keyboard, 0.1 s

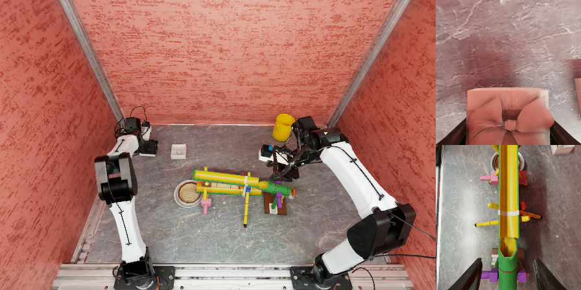R 192 647 407, -58 81 6, 8 -1 100, 53. L -331 833 654, 2 87 49, 100 1 -6, 73. Camera 883, 1 77 63, 100 -1 0

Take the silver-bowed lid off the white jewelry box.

L> f3 x2
